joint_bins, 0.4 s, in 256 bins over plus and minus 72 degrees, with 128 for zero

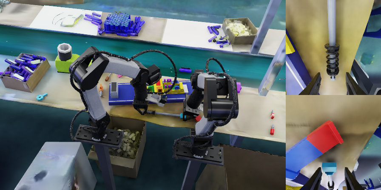R joints 10 73 35 -51 -15 97, 166 -148 27, -3 25 -97, -100 -6 2, 44. L joints -43 84 46 -48 5 45, 164 49 31, -2 -10 -99, -100 -4 3, 48. Camera -579 -89 970, 66 12 -74, 19 -98 0

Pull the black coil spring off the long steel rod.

129 129 127 131 128 129 122 128 128 126 130 128 128 131
